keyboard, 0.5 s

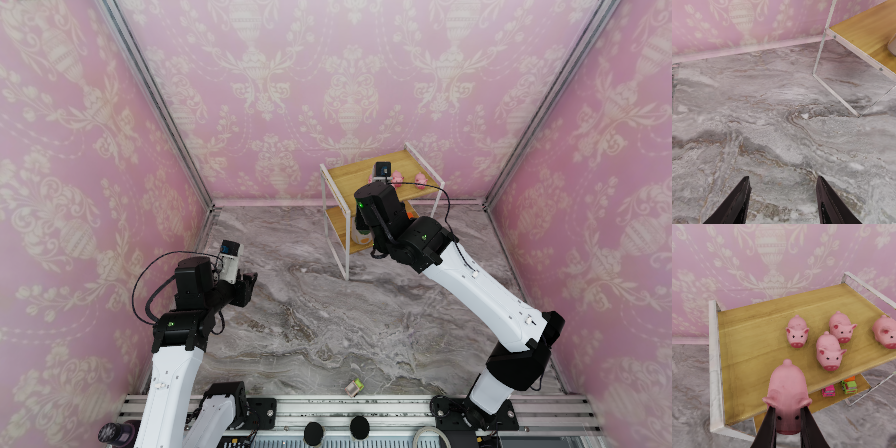R 88 509 486, -3 41 91, 100 2 2, 18. L -236 657 371, 22 60 77, 97 -2 -26, 49. Camera 906, -1 77 63, 100 1 0

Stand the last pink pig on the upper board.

R> d4 f13 w30 q1 j1 x18
